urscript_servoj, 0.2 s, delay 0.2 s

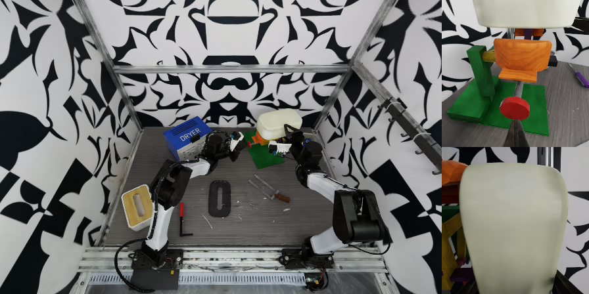R joints 2 89 46 43 -16 -90, 473 -244 265, 95 30 1, -2 0 100, 69. L joints -30 124 78 35 33 6, 471 -68 159, 45 -88 -18, -89 -45 -1, 0. Camera -115 53 894, 62 -1 -78, 0 -100 0
servoj([0.0287, 1.5599, 0.8069, 0.7546, -0.2733, -1.5691]) # right
rq_move(71) # right
servoj([-0.5258, 2.1579, 1.3612, 0.6038, 0.5755, 0.1120]) # left
rq_move(255) # left

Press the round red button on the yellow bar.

rq_move(179) # right
servoj([-0.5361, 2.1666, 1.3611, 0.6221, 0.5434, 0.0891]) # left
